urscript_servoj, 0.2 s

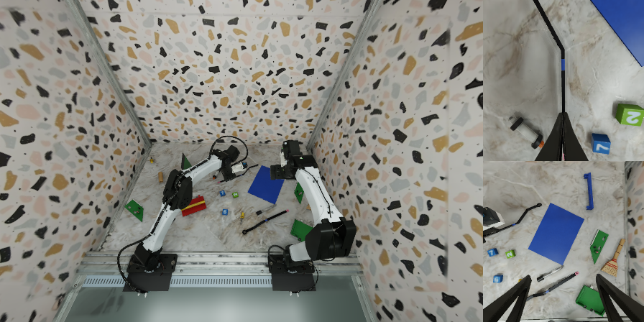R joints 7 83 82 -63 3 5, 336 -272 216, 44 0 -90, 1 -100 1, 93. L joints -37 141 126 -60 1 32, 434 -19 45, 20 -17 -97, -92 -38 -12, 4. Camera -133 -52 872, 64 -3 -76, 0 -100 4
servoj([0.1171, 1.4462, 1.4249, -1.1038, 0.0451, 0.0899]) # right
rq_move(0) # right
servoj([-0.6462, 2.4656, 2.2071, -1.0539, 0.0225, 0.5582]) # left
rq_move(245) # left

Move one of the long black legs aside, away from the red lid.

servoj([-0.6480, 2.4792, 2.2202, -1.0395, 0.0221, 0.5640]) # left
rq_move(255) # left
